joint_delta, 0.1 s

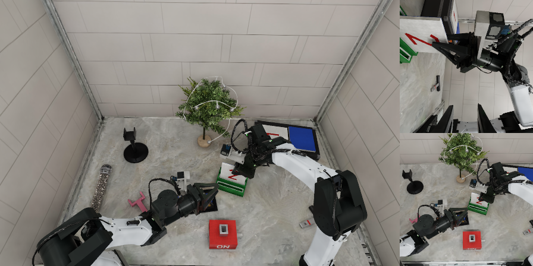R joints 22 103 78 -44 -22 -44, 356 -93 122, 16 46 -87, -94 33 1, 19. L joints -47 80 19 57 9 -92, 237 -3 198, 53 -84 -6, 7 -3 100, 30. Camera -129 54 922, 65 -1 -76, 0 -100 1

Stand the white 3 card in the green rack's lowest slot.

R500500498514500500499 L500500500500500500501
